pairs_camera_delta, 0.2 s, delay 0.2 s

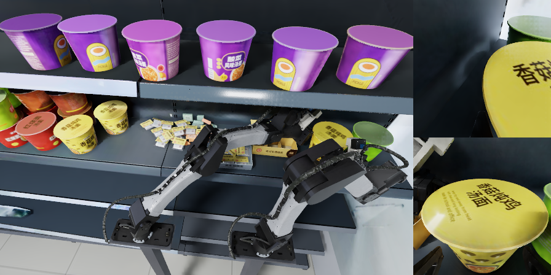R 464 57 785, -7 -57 82, 100 -7 4, 93. L 417 -23 868, 89 2 46, 34 65 -68, 0. Camera 657, 0 -71 -70

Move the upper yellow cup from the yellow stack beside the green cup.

R: position x=+12 y=-17 z=+14 rotation rx=-0.7 ry=-0.7 rz=+2.4 grip=+1 | L: position x=-34 y=-78 z=-42 rotation rx=+8.6 ry=+9.9 rz=-17.7
